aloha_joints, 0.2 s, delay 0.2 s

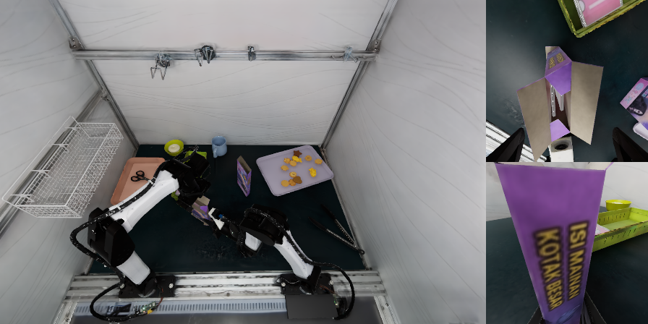R joints 56 132 39 86 -1 0, 263 98 46, 54 83 -13, 84 -54 -1, 26. L joints -34 96 88 -72 -1 -89, 286 125 179, 14 -8 -99, 83 -54 16, 88. Camera -125 -41 927, 63 -2 -78, -2 -100 1
[-0.589, 1.681, 1.536, -1.262, -0.020, -1.557, 0.94, 0.981, 2.302, 0.673, 1.502, -0.012, -0.003, 0.28]

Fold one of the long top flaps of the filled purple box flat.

[-0.561, 1.645, 1.374, -1.157, -0.013, -1.523, 0.94, 0.981, 2.302, 0.673, 1.502, -0.012, -0.003, 0.22]
